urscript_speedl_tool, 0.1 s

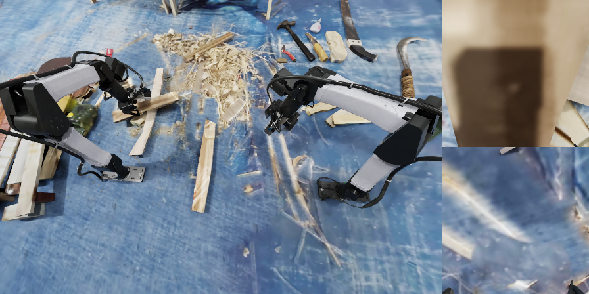R 208 599 315, -13 99 0, -75 -10 65, 77. L -448 645 433, 6 100 0, 32 -2 -95, 63. Camera 716, -4 94 33, 100 4 0

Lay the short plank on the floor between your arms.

speedl(in_tool([-0.141, -0.052, -0.014, 0.05, -0.05, 0.29]), a=5) # right
rq_move(39) # right
speedl(in_tool([0.004, -0.004, -0.069, 0.03, 0.01, 0.00]), a=5) # left
rq_move(190) # left
